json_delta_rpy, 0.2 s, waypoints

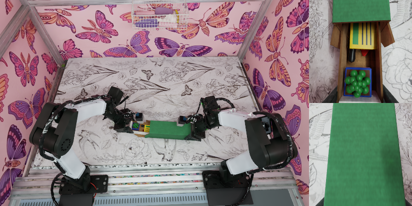R 221 -159 30, 8 59 -81, 99 -11 2, 67. L 253 103 41, -6 -53 -85, -99 14 -2, 54. Camera -156 9 877, 54 -2 -84, -4 -100 0

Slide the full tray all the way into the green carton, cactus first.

{"right": {"position": {"x": -0.1, "y": -1.2, "z": -1.9}, "rotation": {"roll": -0.6, "pitch": 0.7, "yaw": -0.6}, "grip": 0.69}, "left": {"position": {"x": 0.8, "y": -21.6, "z": -5.8}, "rotation": {"roll": -0.1, "pitch": 0.5, "yaw": 1.1}, "grip": 0.47}}
